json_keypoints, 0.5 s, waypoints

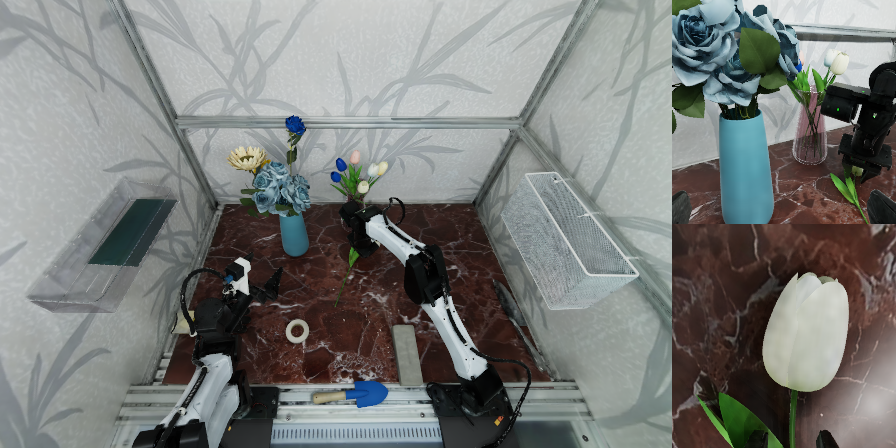R 472 -50 30, 19 -8 -98, -79 -60 -10, 24. L 290 243 240, 88 -46 10, -46 -89 0, 95. Camera -104 56 882, 64 -1 -77, -1 -100 0
{"right": {"points": [449.3, -41.2, 147.0, 489.2, -37.2, 31.8, 454.7, -63.6, 27.3]}, "left": {"points": [183.6, 297.7, 227.7, 263.3, 191.9, 240.3, 315.9, 293.7, 240.2]}}

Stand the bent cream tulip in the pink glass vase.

{"right": {"points": [449.7, -41.4, 132.2, 486.1, -38.9, 16.2, 455.9, -62.4, 12.6]}, "left": {"points": [183.6, 297.6, 227.6, 263.2, 191.8, 240.4, 316.0, 293.5, 240.0]}}
